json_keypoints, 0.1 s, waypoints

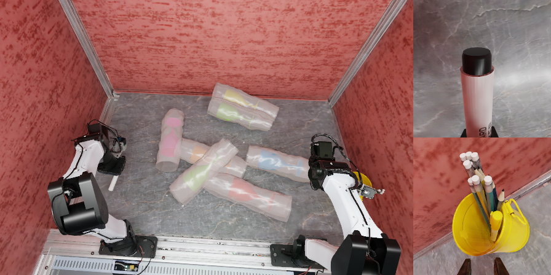R 222 -452 168, 12 -81 -58, -78 28 -56, 21. L 254 394 75, 4 2 -100, -15 -99 -3, 16. Camera -108 20 941, 53 3 -85, 6 -100 0
{"right": {"points": [207.1, -355.7, 237.0, 237.8, -458.2, 179.1, 206.3, -446.7, 156.2]}, "left": {"points": [249.7, 391.4, 195.2, 251.8, 376.0, 74.8, 257.1, 412.1, 75.8]}}

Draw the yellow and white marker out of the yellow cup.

{"right": {"points": [198.9, -358.0, 230.9, 222.9, -463.7, 175.8, 190.7, -452.7, 155.0]}, "left": {"points": [244.0, 389.0, 190.3, 240.8, 379.7, 70.3, 243.6, 399.5, 70.3]}}
